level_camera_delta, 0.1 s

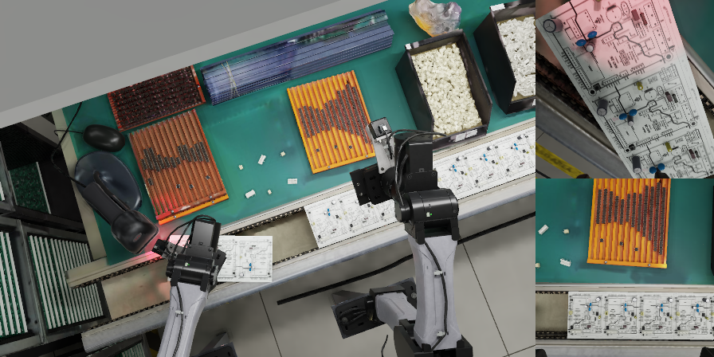R 214 1021 213, -14 89 44, 94 -2 34, 92. L -142 1229 27, -2 100 6, 43 -4 90, 39. Camera 1337, 0 98 19, 100 0 0

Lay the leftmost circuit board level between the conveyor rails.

L506521496497488497499
